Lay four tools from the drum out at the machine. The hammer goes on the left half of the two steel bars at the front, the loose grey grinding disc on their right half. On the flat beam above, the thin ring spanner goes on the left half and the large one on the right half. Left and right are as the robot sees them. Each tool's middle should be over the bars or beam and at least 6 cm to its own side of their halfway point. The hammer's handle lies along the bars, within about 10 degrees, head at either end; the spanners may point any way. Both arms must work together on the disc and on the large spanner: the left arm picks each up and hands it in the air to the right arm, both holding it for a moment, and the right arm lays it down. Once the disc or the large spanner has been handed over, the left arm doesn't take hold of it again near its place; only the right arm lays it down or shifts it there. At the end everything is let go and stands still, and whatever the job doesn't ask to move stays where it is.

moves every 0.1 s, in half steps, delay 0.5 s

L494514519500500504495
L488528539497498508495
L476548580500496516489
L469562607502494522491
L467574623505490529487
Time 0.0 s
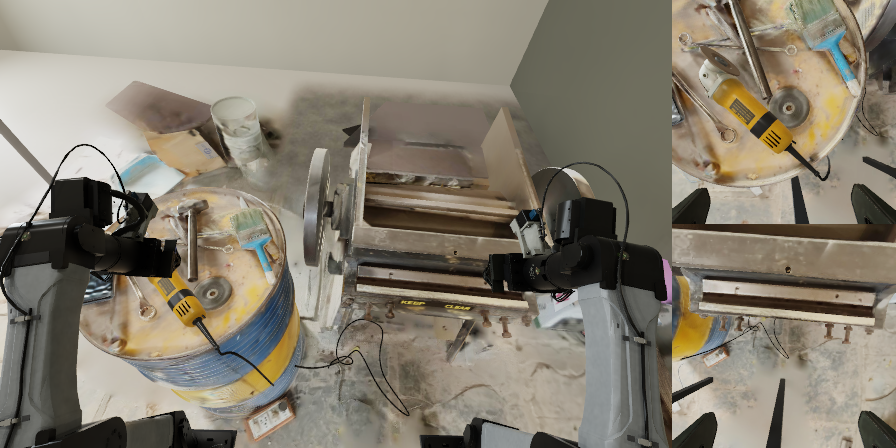C551 R591640331499589546600501500092 L413638337499588547600502500092

L465580627505486531490
L467588623507484533485
L470594622509482535489
L478602614508480537491
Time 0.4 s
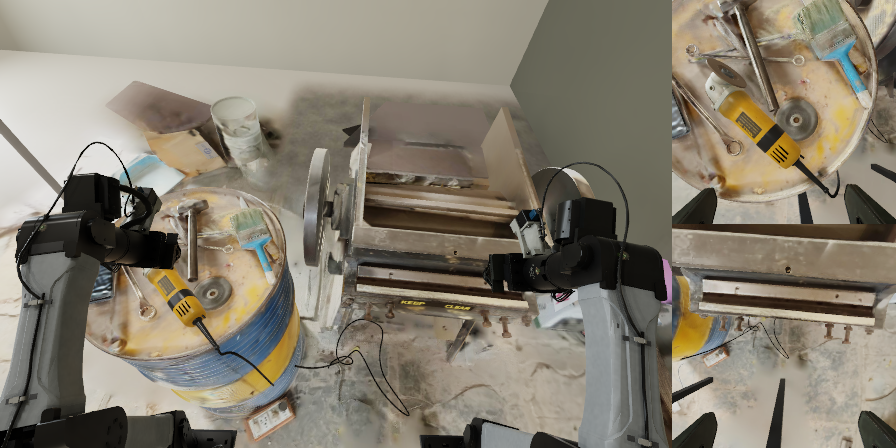C551 R591640331499589546600501500092 L410643349493586550600508500080

L483608609510478537495
L488618595512476537500
L492624582514474538500
L484606557513476529500
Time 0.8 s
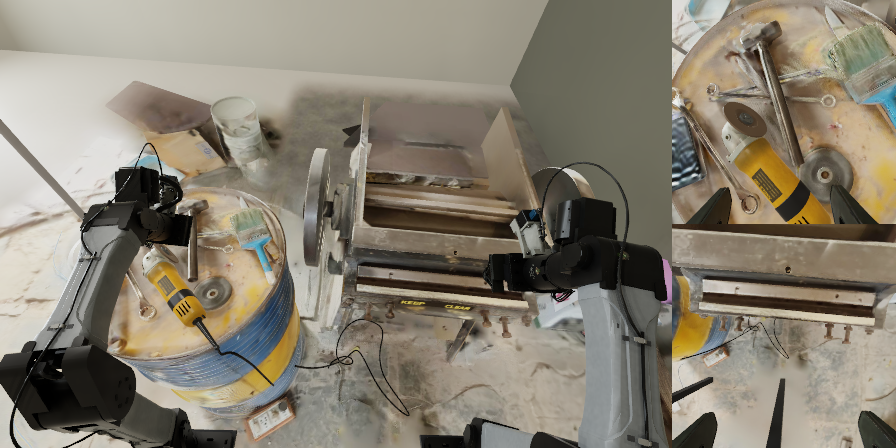C551 R591640331499589546600501500092 L406656373477579556597524506060

L476586540510480523500
L464568520507484515500
L463564512503490510500
L468558501497494506500
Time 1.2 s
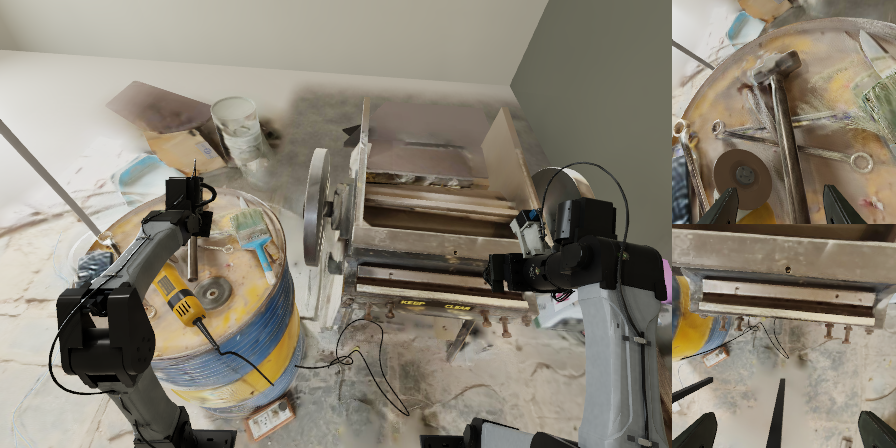C551 R591640331499589546600501500092 L405675394459566563590539518056

L470550497495496506500
L476530496496496504500
L484518496
L488512497
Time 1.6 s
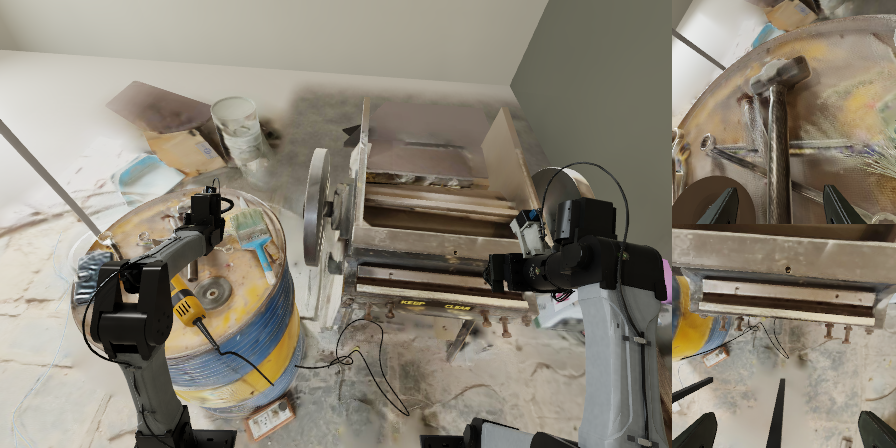C551 R591640331499589546600501500092 L403687401450558564585545527056

L488512497
L490512497
L490512497
L490512497
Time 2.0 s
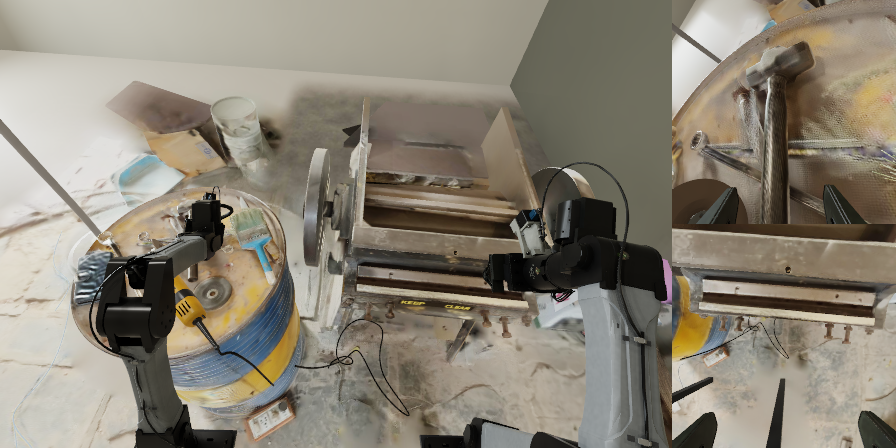C551 R591640331499589546600501500092 L401692401448558563585546527056

L490512497
L490512497
L490510497
L490504497
L494502499
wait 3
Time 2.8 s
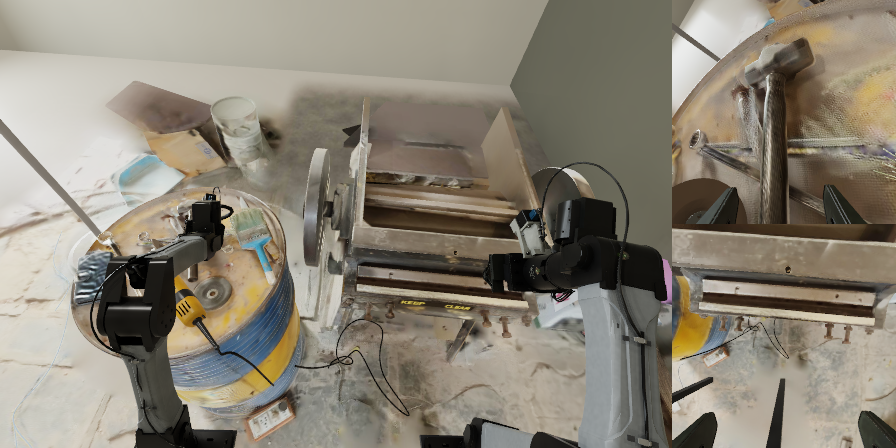C551 R591640331499589546600501500092 L400693401448559562584547527056

hold
hold
L498516498498502500500
L496532498496502498500
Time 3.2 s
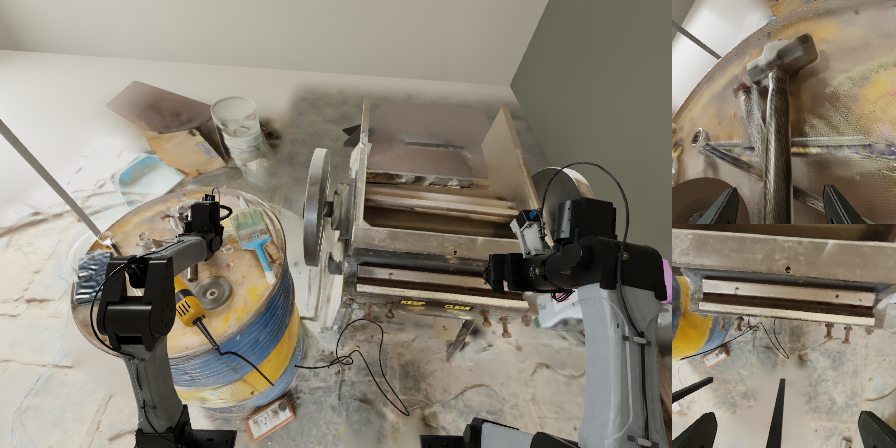C551 R591640331499589546600501500092 L400694400447559561584547527056

L486546499494502499500
L478552504494502497500
L475548506
L477546506498506498500
L487540505498506498500
L494542499496506498500
L500534498498506496500
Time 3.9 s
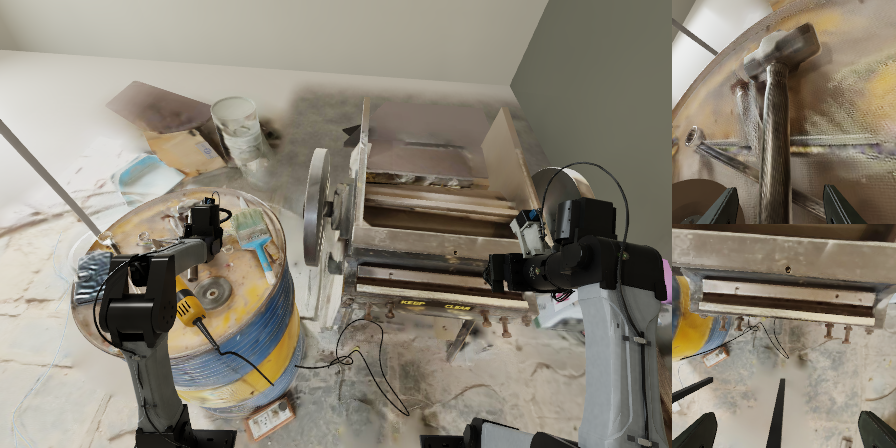C551 R591640331499589546600501500092 L398698400446559561583548527056

L502530496496506496500
L503530494494506495480
L503530494492504495480
L503526492494504497460
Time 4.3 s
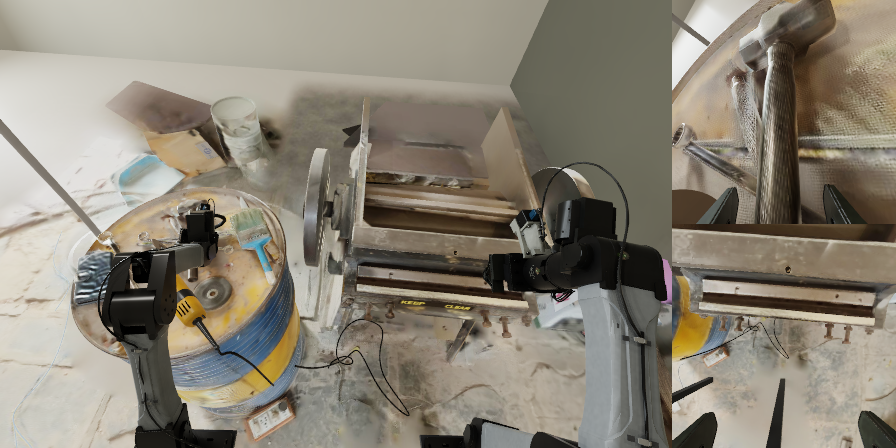C551 R591640331499589546600501500092 L393705401446558560583549528056

L501524494494504497463
L500500500500500500473
L500500500500500500473
L500502500500500500473
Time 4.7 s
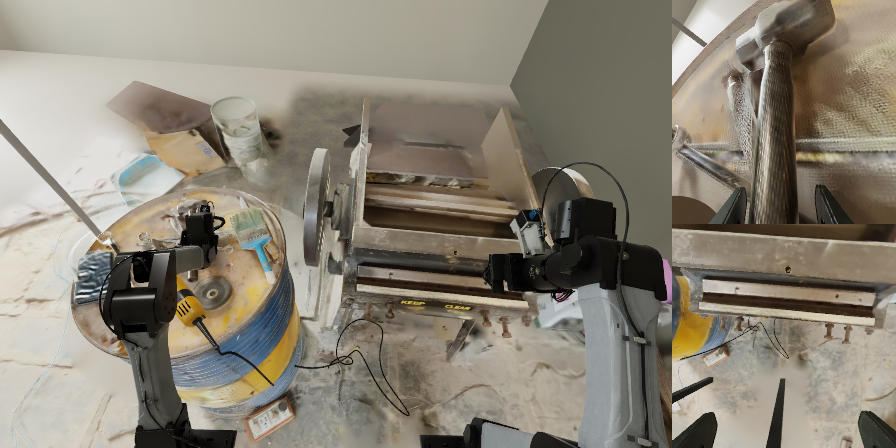C551 R591640331499589546600501500092 L393706402447558562584548528037

hold
hold
hold
L500500500
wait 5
L497472514510498501490
L491442525518496502490
L482358540538490504490
L472274555558484508490
L472226557565484509490
L472180557571482509490
L476152554573482509490
L479126548577480510490
L492104535581486510490
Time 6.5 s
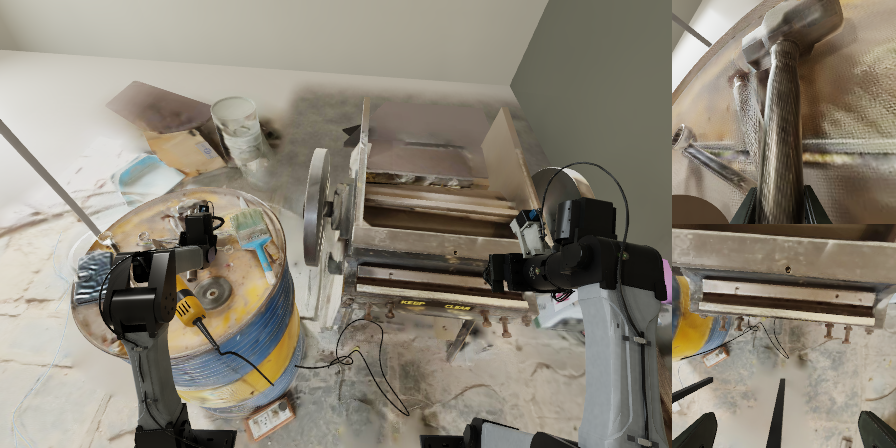C551 R591640331499589546600501500092 L391705402445557561582549529028

L506086523588492509490
L536092486586504509490
L565110456582516506490
L610148429576530504490
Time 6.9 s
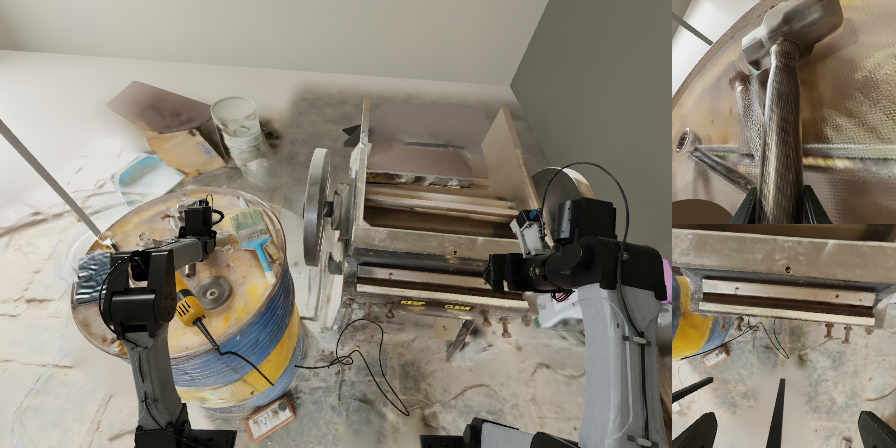C551 R591640331499589546600501500092 L391703403445561557583550526028

L644200412566542503490
L671262417557552498490
L685308424551558495490
L688332427549560493490
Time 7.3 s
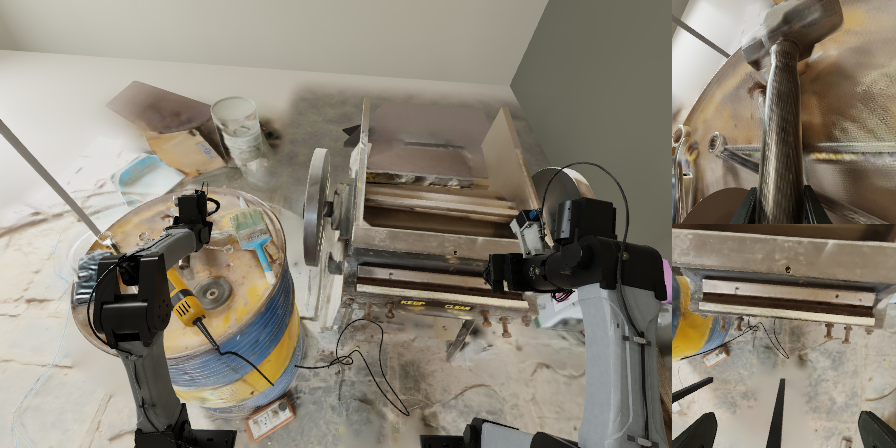C551 R591640331499589546600501500092 L394685400447559561583550524028

L684336426549558489490
L677328423554556483490
L672318425557554478490
L669312421559556472490
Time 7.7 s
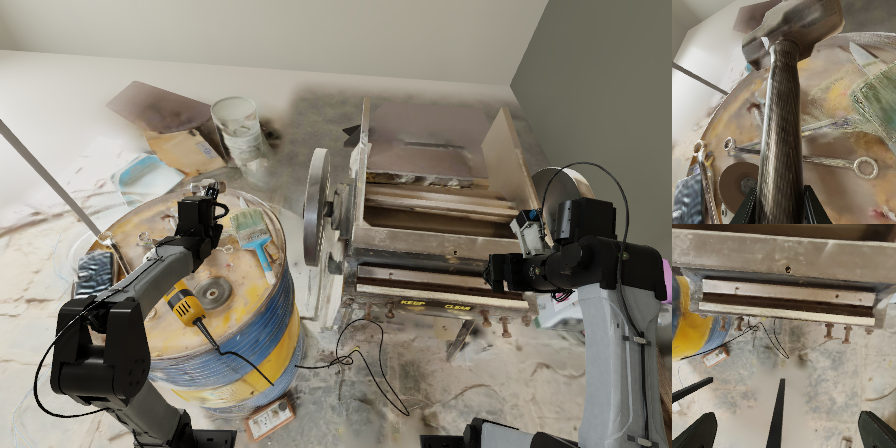C551 R591640331499589546600501500092 L418671384466557575587549503028

L669316419558558468490
L680326428552566465490
L691338437546572464490
L708328471544576462490
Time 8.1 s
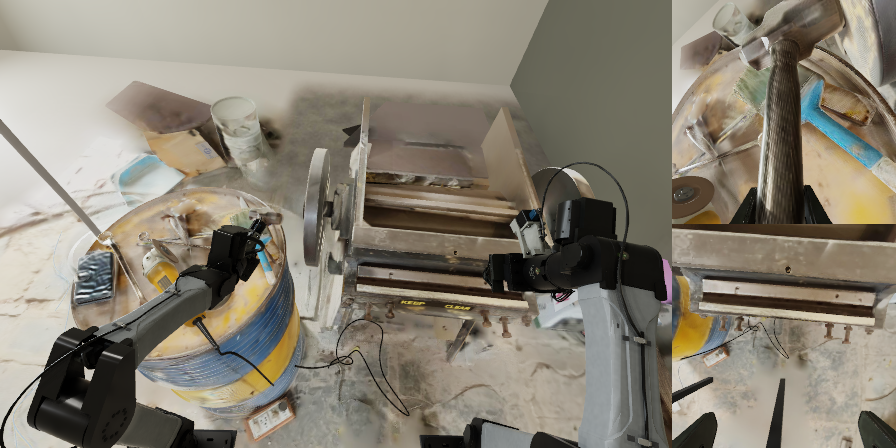C551 R591640331499589546600501500092 L444678370490563577582549471028

L722318496544580460490
L731332525540578460490
L735334540538576460490
L736336548539574454490
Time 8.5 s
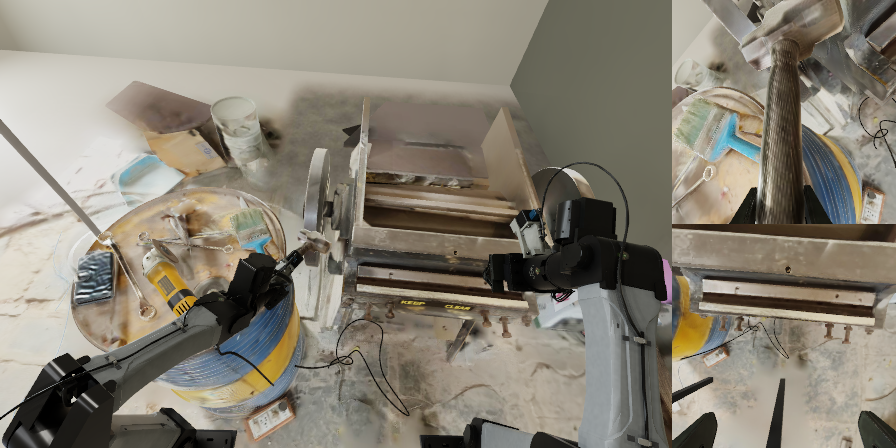C551 R591640331499589546600501500092 L474679353523561575565548441028

L738334548539574450490
L734340548540574446490
L729344545540572444490
L715348556538568446490
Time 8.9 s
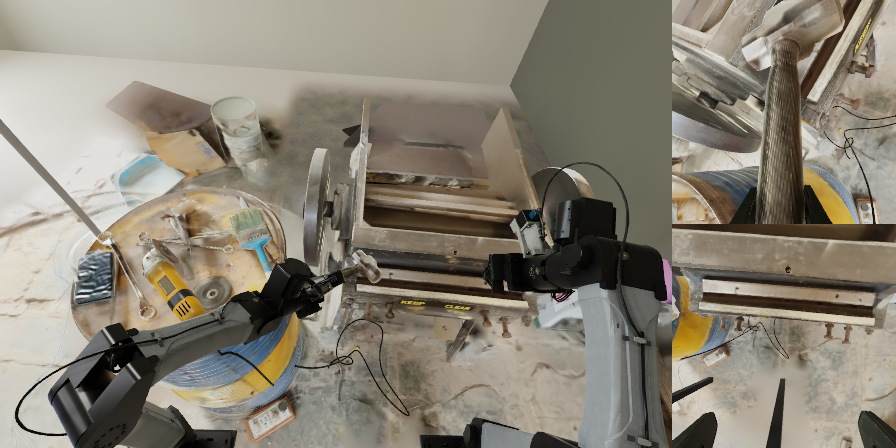C551 R591640331499589546600501500092 L498685351547564562542545421028

L702348567536564445490
L677336580534558445490
L654322588534552445490
L624300569532544445490
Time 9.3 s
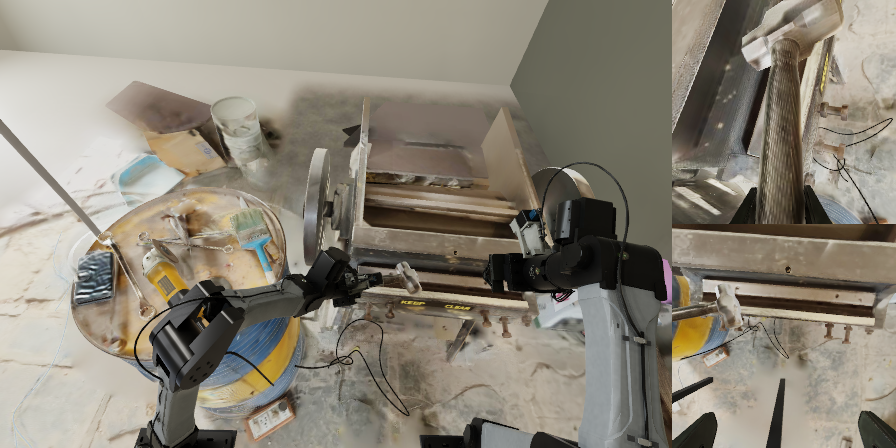C551 R591640331499589546600501500092 L528700361565564542515543411028

L595286556534534443490
L569306533529526451490
L559326528529520455490
L544376525521512468490
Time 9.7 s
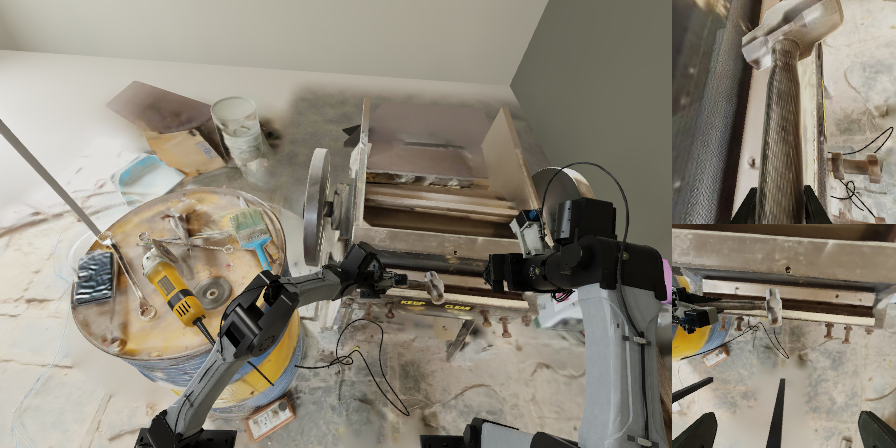C551 R591640331499589546600501500092 L549718372572564526497541409028

L530428523516504480490
L518466518511500491490
L509504513508496501490
L511502511508496501490
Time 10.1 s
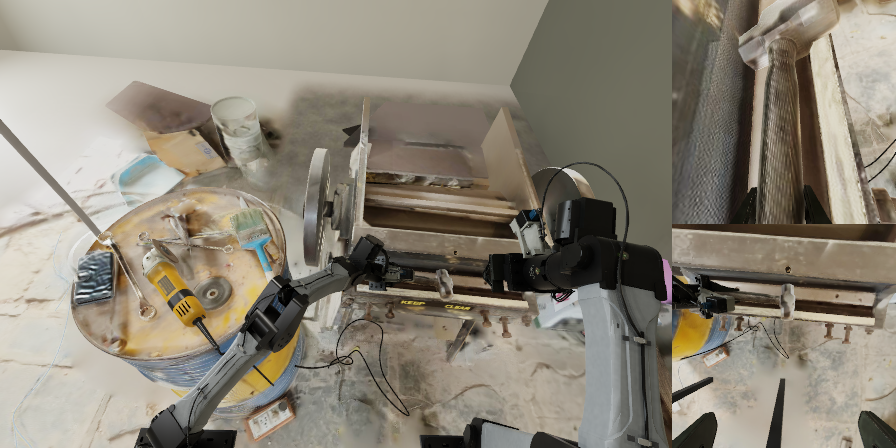C551 R591640331499589546600501500092 L555720378579558521491543410028

L513506507508494503490
L511498507506494503490
L507492511506494503490
L507492513508494503490
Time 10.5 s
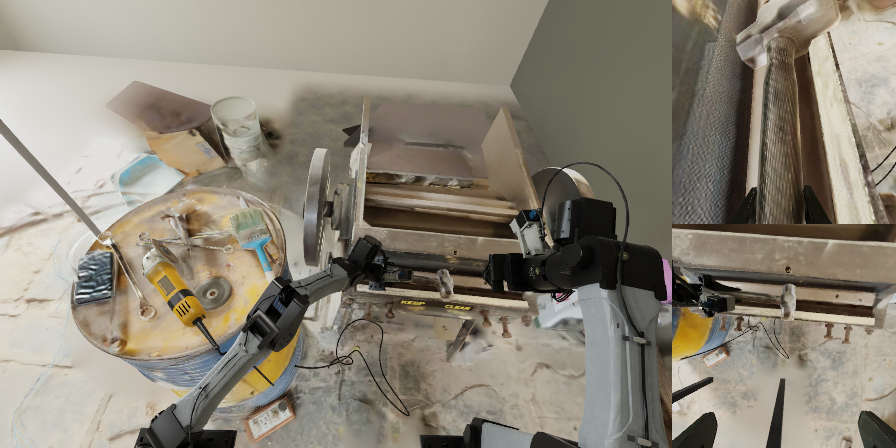C551 R591640331499589546600501500092 L556722379580556519491543410028

L507492513508494503490
L507492513508494503490
L507492513508494503490
L507492513508494503490
L507492513508494503490
L505492513506494501490
L505492513506494501490
L505492511506494501490
L505492511506494501490
L505494511506494501490
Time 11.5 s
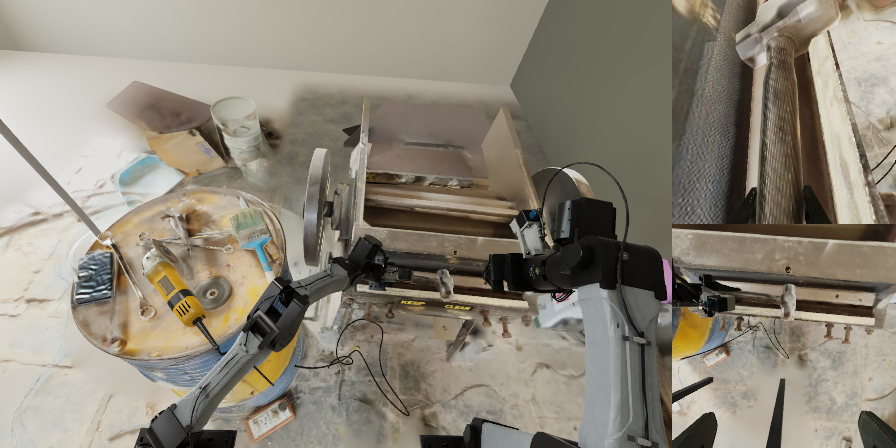C551 R591640331499589546600501500092 L556722379580557519490543410028

L505492511506494501490
L505492511506494501490
L501498510504494502508
L497502508502496502500
L497498508502496502523
L497492506504496500522
L499472494502500498512
L496456479500504496500
L484436462496506496500
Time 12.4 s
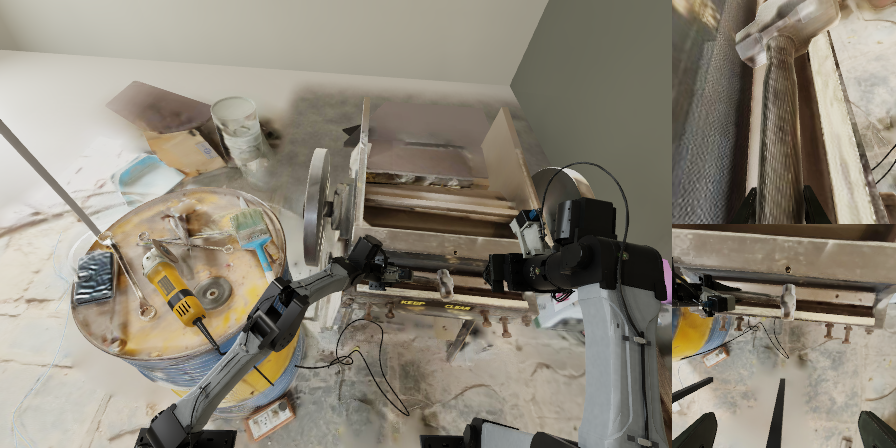C551 R591640331499589546600501500092 L556722379580557519490543410028

L477412451497508494500
L466386434497508492500
L462370424501508490500
L450352417501504490500
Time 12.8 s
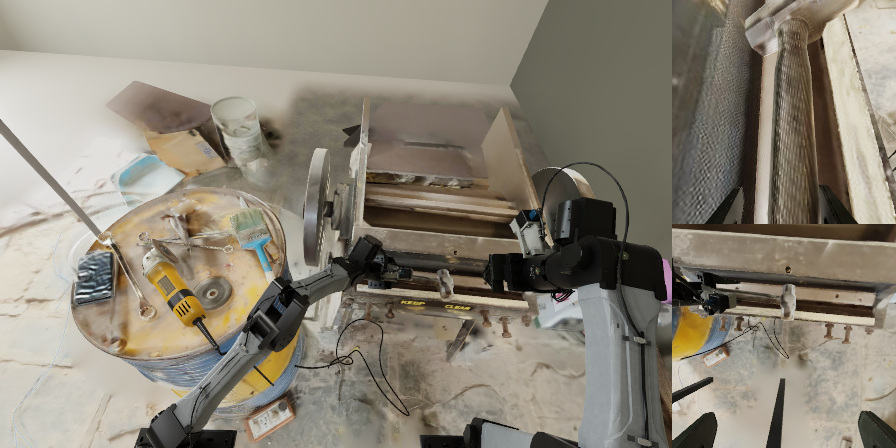C551 R591640331499589546600501500092 L554723381577558525493546412049

L443342412501500488500
L422336418493484491500
L405336426486470495500
L381340442480452496495
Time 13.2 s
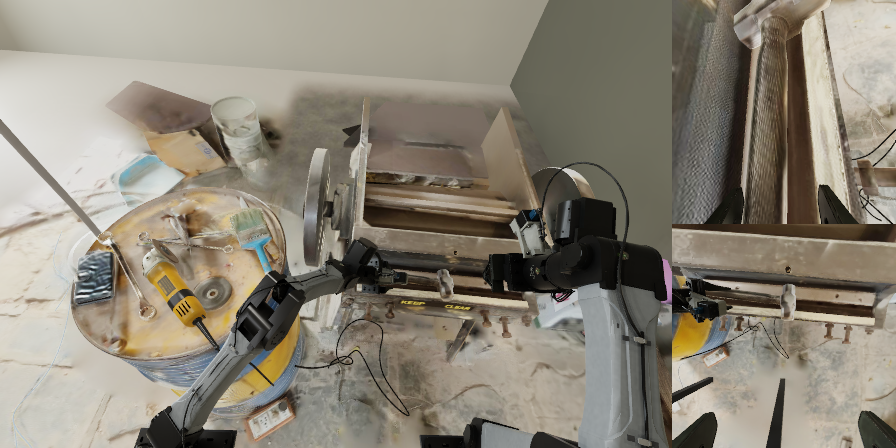C551 R591640331499589546600501500092 L547719375575562525493544411049

L364344454481440494495
L346364456481430490494
L331384459481424490500
L319410458481418488495
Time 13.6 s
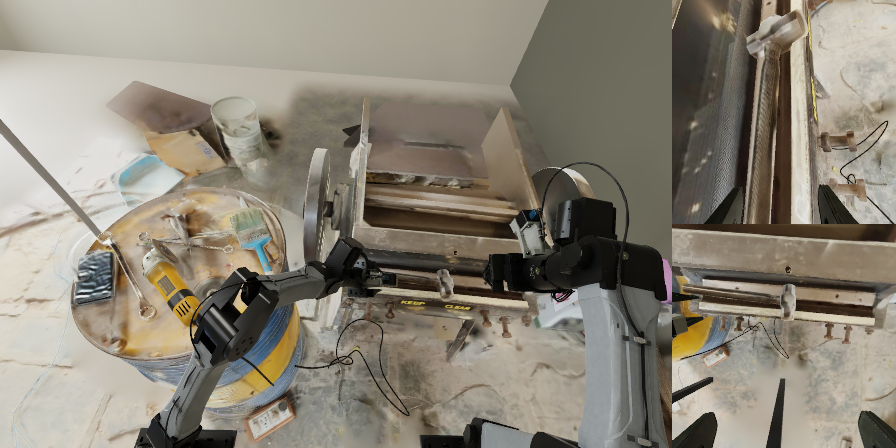C551 R591640331499589546600501500092 L534701364572563529498544410049

L319426458483418486500
L316446455485414484495
L312458455486412482500
L309478459484408478492
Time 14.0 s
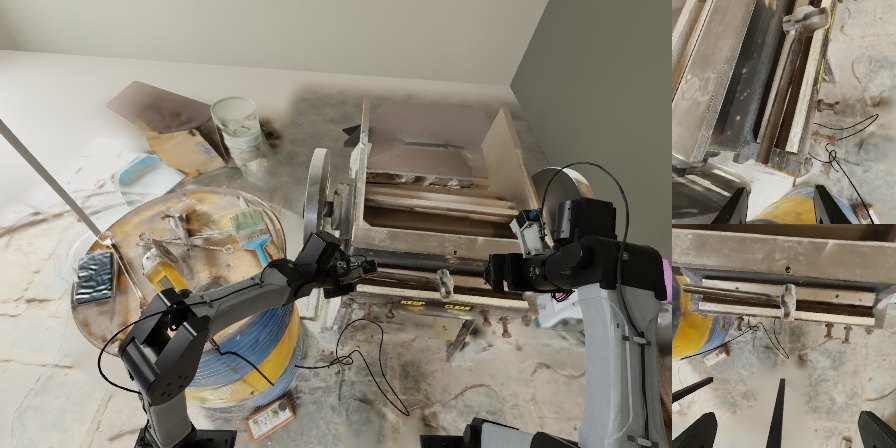C551 R591640331499589546600501500092 L513680355558568545524538411043

L310490467484404476494
L316494487487402471493
L320490506487400467495
L325500516487404467500
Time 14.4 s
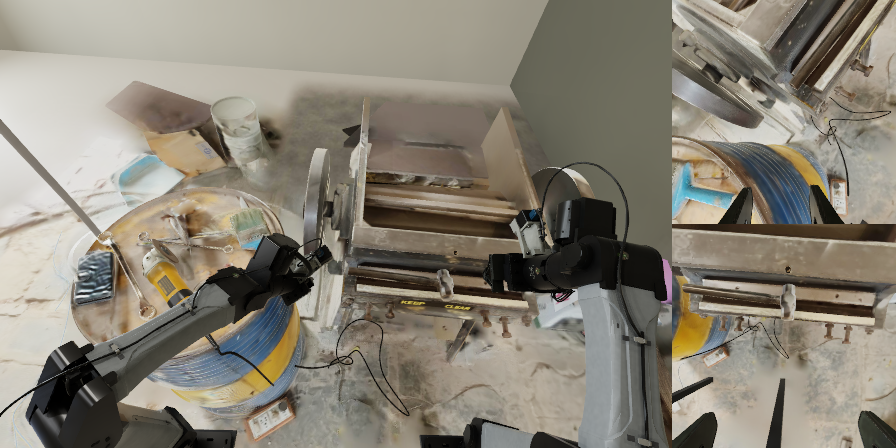C551 R591640331499589546600501500092 L479669348531573561564532430036

L333504523488410465500
L338496532495418465500
L338496528497424468500
L343496520499432468500
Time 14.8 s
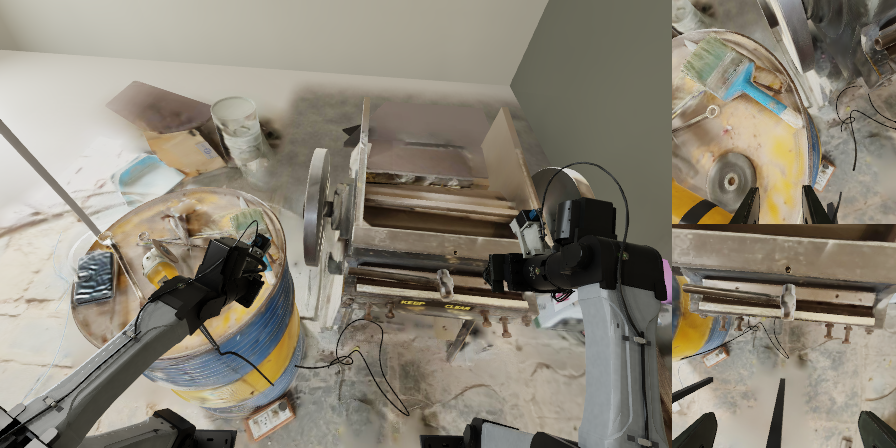C551 R591640331499589546600501500092 L450667347504576565591525466028

L345498518501438470500
L344508510503442470500
L347516507505448472500
L371526503505458474500
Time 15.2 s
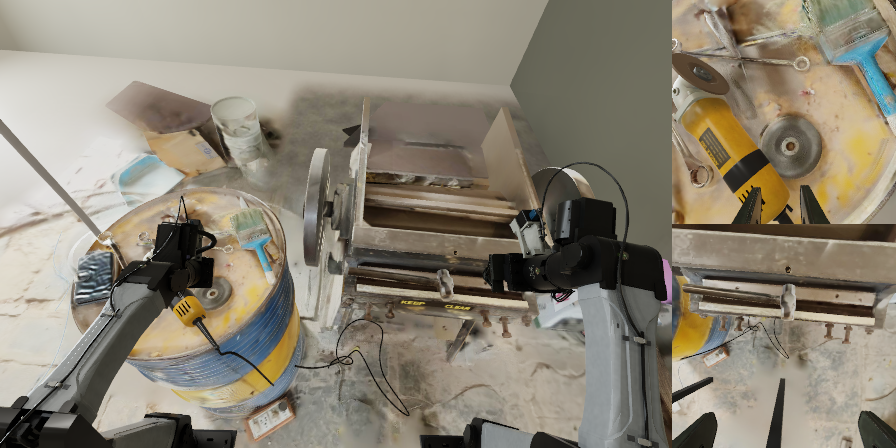C551 R591640331499589546600501500092 L417669352478581554597515516026

L395532507506468477500
L438544520510482481500
L463550532514492485500
L488556537511500487500
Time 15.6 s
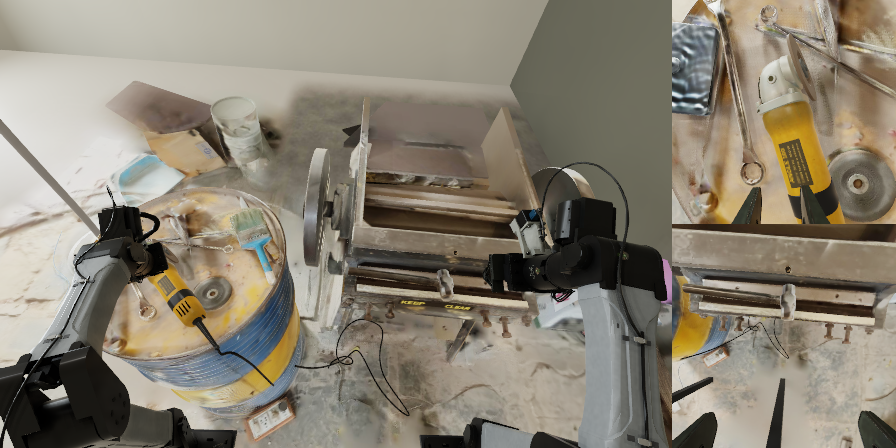C551 R591640331499589546600501500092 L381673354465586538582508557026

L501564532510502485500
L510558521506502484500
L515550510504502484500
L518532504505502486500
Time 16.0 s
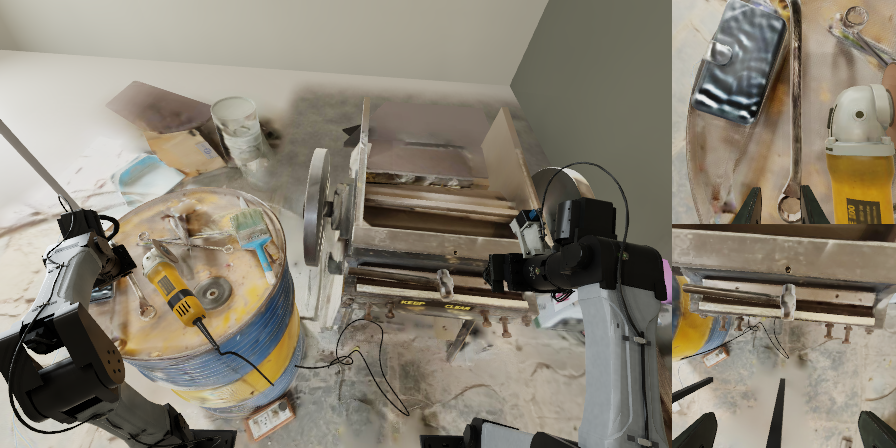C551 R591640331499589546600501500092 L363681355463587532572506569026

L520518502507502487500
L520512498505502486500
L520510498505502486500
L520510498505502486500
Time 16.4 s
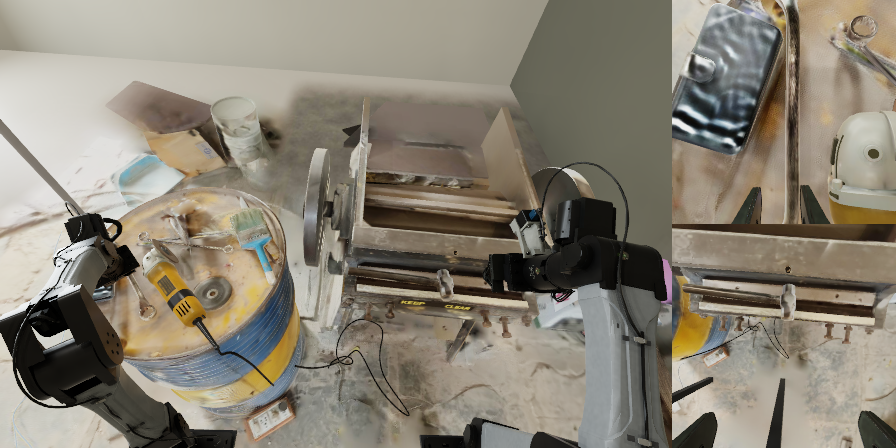C551 R591640331499589546600501500092 L361689360463587533572504569026

L520510498505502486500
L520510498505502486500
L520510498505502486500
L518508498505502488500
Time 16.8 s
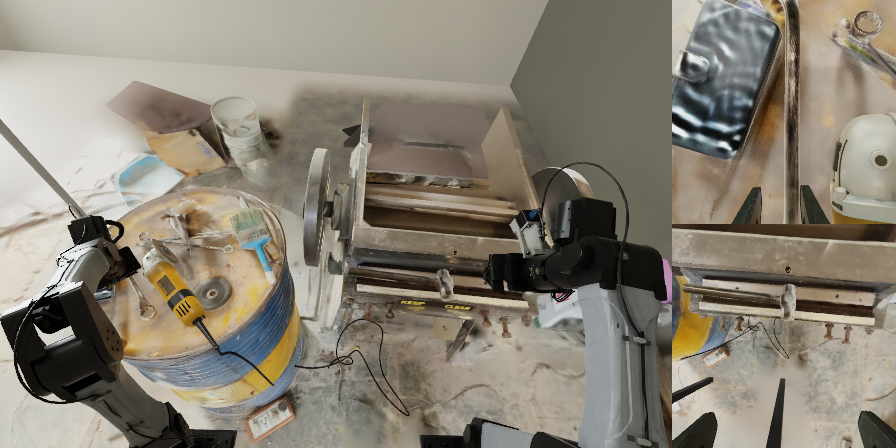C551 R591640331499589546600501500092 L361691360463587533572504569026

L512502501505500492500
L508496503504500496500
L504492502
L504492502
L502492502
L502492500
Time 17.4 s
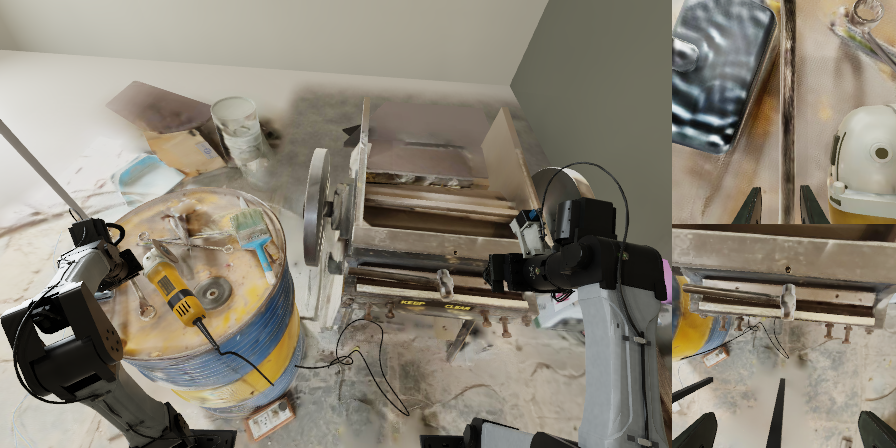C551 R591640331499589546600501500092 L362693360468588534572500569026

L502492502
L502492502
L502492500
L502492500
L502492500
L504510500500502498500
L504528500498502496500
L502544504499504494500
L499556510501506494500
L501562508499506494500
L504558504498506496500
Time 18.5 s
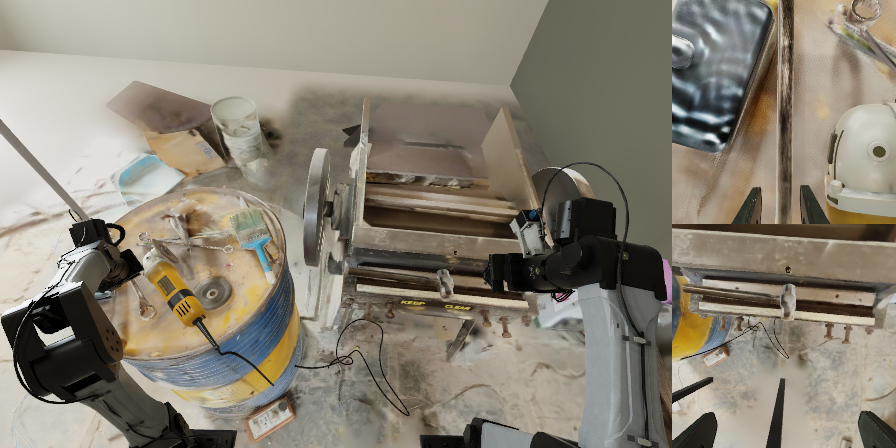C551 R591640331499589546600501500092 L363693360468588534572499569026

L506552503498506498500
L508550501498506498500
L508548499496506498500
L508546499496504498500
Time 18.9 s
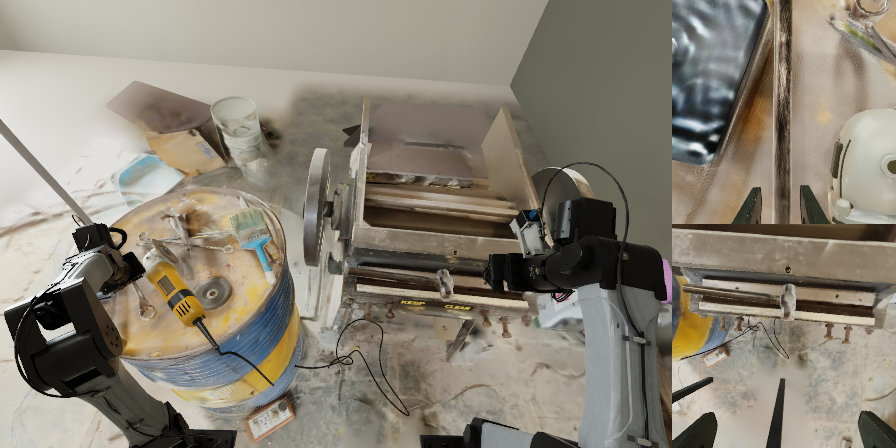C551 R591640331499589546600501500092 L362700362470588536572497569026

L506536499
L506528499
L504518498496504502489
L506516497496504500488
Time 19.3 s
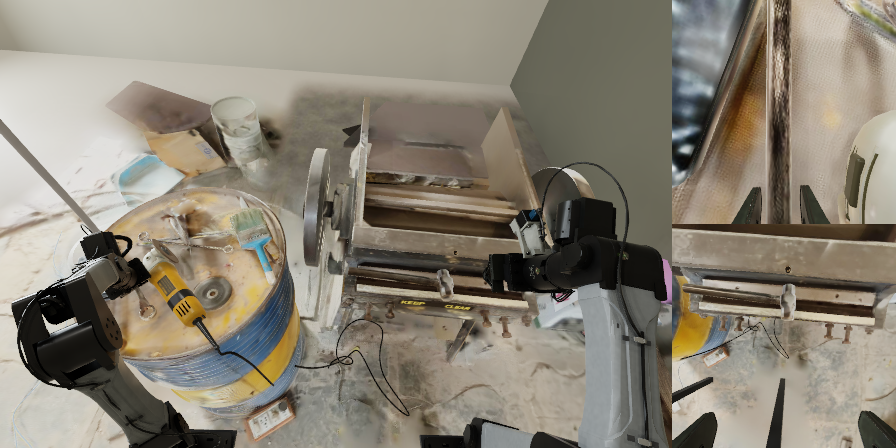C551 R591640331499589546600501500092 L362706362471588537573496568026

L508516497496504500494
L510516499496506498500
L510516499496506498500
L512516499496506498500
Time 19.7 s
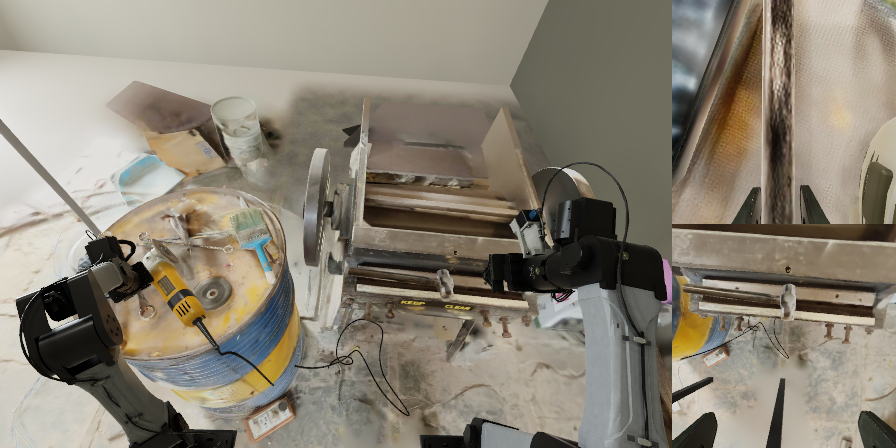C551 R591640331499589546600501500092 L362710362471588537573496568024

L510516499496504498485
L508516497496502498485
L506510503498504498487
L503502506500504500488
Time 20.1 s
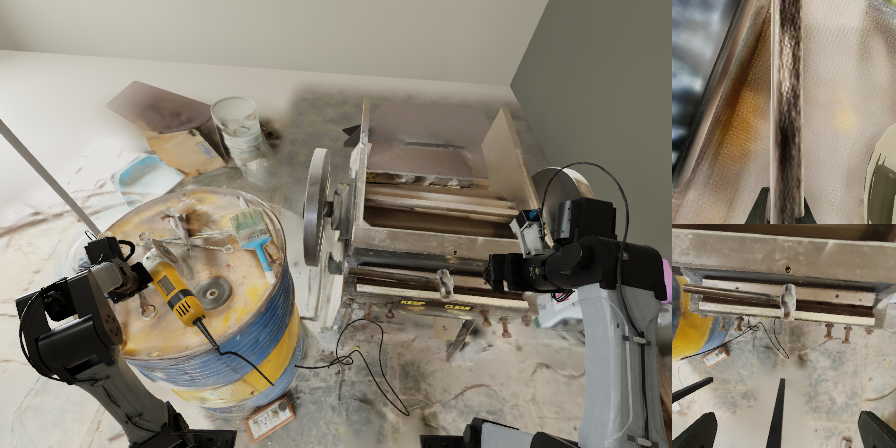C551 R591640331499589546600501500092 L362710362470588537572496569015

L503504506500504500488
L503504506
L503504506
L503504506
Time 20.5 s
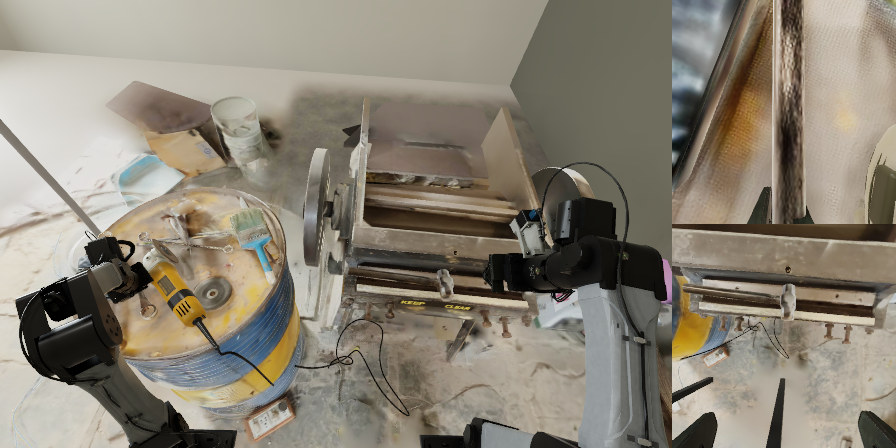C551 R590640331499589546600501500092 L361710362470588537572496569013

L503504506
L503504506
L504504504
L504504504
L504504504
L504502504
L502504504
L502502504
L502502504
L502502504
L500502504
L502502502
L502502502
L502502504
R491508505498504504500 L495476512506502503490
R483514512497506508500 L488448519511500507490
R464522522496516516490 L483406528519500512490
R451526529496524522490 L476366538525500515490
R439526530493532527490 L482336536525502515490
R435524528493538529494 L488312535526502517490
R429524525493542531492 L503282530530504519490
R430524521493544531494 L513260527532506523490
R430524515491544531492 L546248521534514526490
R430524513491544529494 L573250513536522526490
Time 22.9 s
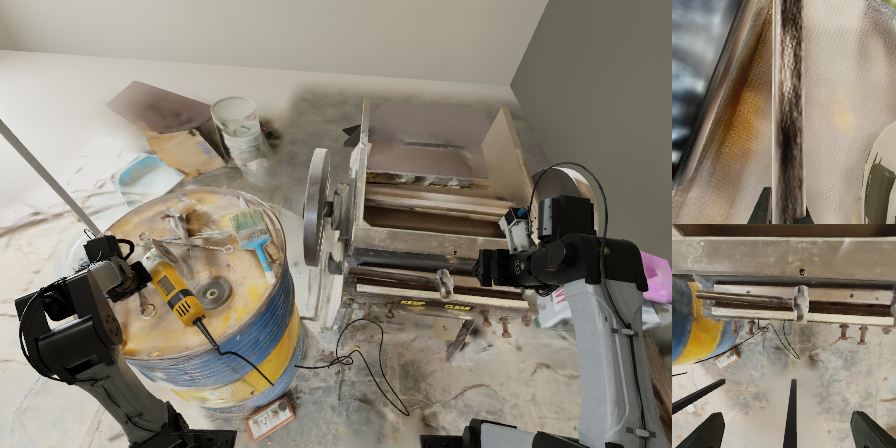C551 R582642336493589545599510495080 L362708362472590535573496569013

R431524509489544529493 L609286499532534523490
R431524507487544529495 L630322485528544519490
R431526503487544529495 L647356475526554519490
R430526501487542527500 L659386462522562516490
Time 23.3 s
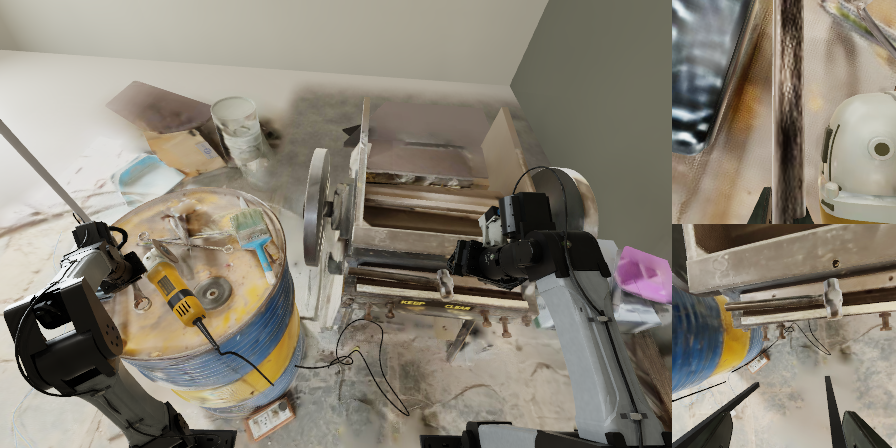C551 R571645339487588545595524482071 L366694361475590534574495567013

R430526497485542527500 L666416450517570514490
R430524495485540525500 L668432447517574512490
R431526491483540524500 L668442449519576510490
R431526487483540524500 L670444451519576508490
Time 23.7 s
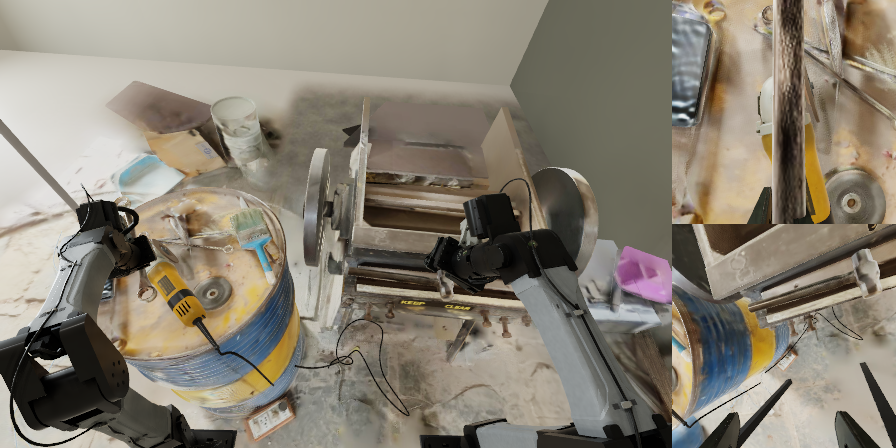C551 R557648340480588543587536466062 L384672359479587544586496550013

R437524486484540522500 L669446457521572506490
R443524486484538520500 L669450463522568502490
R461520492486530515500 L668458469520562500490
R476516496491524509500 L667462475520558500490
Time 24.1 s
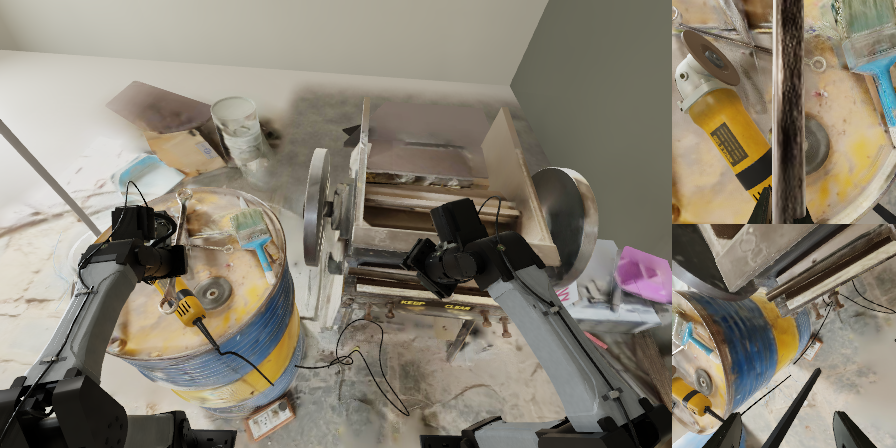C551 R542651339473587541573546449060 L416667351497587550600498509013

R492512499494518503500 L665460475522554498490
R498508502498512500500 L663462474520550498490
R502510504500508498500 L660470468520546498490
R502512504500506496500 L660468468521542496490
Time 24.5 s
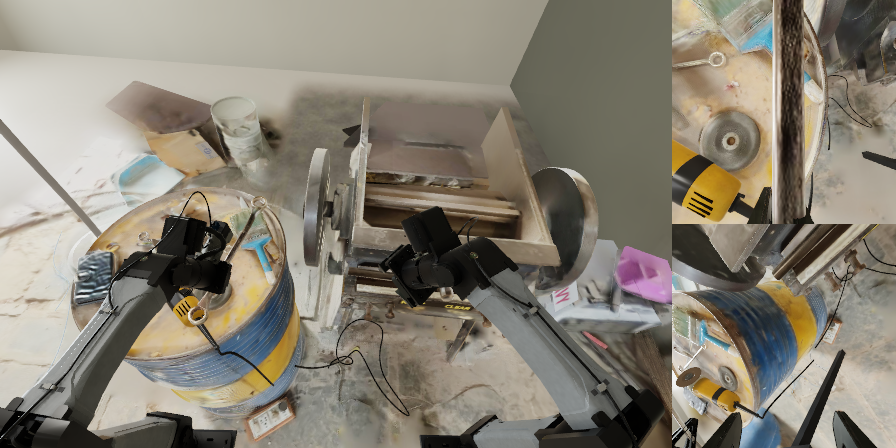C551 R531653336468587538559549436060 L445667345516587547594500467013

R497530512500504496500 L648464469521534492490
R490544519 L638462472521528490490
R485568527499502494500 L606452487521514488490
R481584530497502494500 L583442498520504486490
